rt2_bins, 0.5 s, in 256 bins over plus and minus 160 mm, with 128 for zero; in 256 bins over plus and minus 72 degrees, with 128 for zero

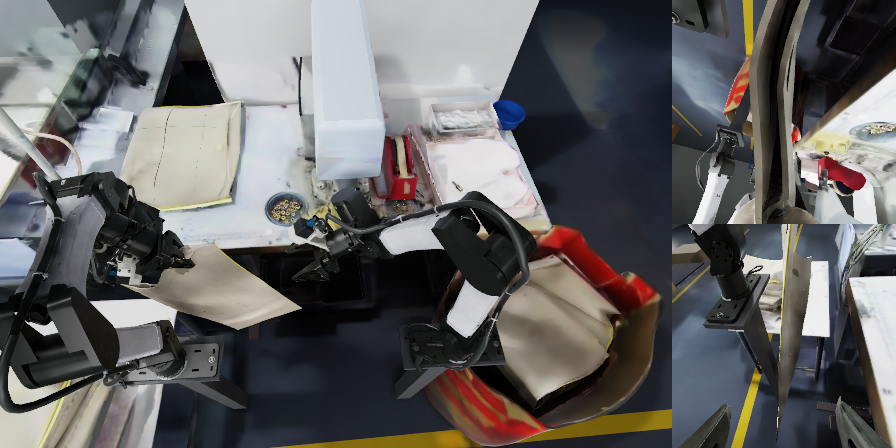R 179 36 104, -20 90 -38, 98 17 -11, 69. L 160 245 175, -5 -58 -81, 95 21 -21, 8. Camera -193 -36 878, 52 -3 -85, -5 -100 0

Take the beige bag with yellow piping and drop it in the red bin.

0 125 140 121 127 129 128 62 128 128 128 128 128 128 255
